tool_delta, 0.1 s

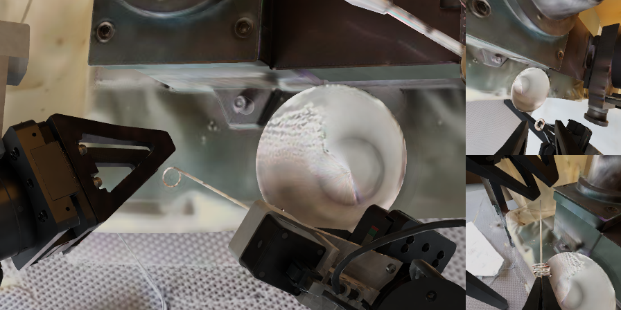R -210 599 55, -79 32 53, 56 0 83, 2. L -286 533 101, 57 72 39, 73 -66 17, 29. Camera 722, -38 91 17, 92 39 0

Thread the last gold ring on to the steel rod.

R500500500500500500498 L547477488506532514499
